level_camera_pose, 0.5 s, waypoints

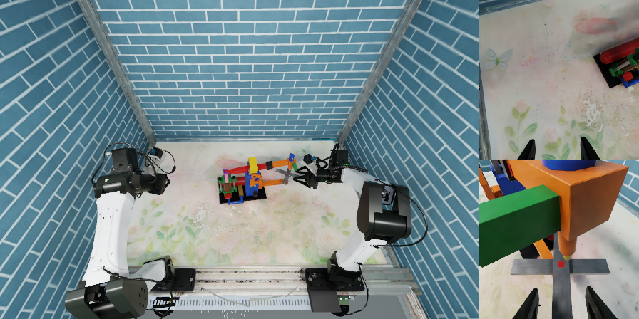R 252 719 508, -81 47 35, 40 0 92, 42. L -288 601 402, 14 79 59, 97 0 -24, 39. Camera 861, 0 77 64, 100 1 0
R563680377419547535540500592042 L428650350514579559597500476039

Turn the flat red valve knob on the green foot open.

R566676375419547536540499592042 L428650351515579559597500476040
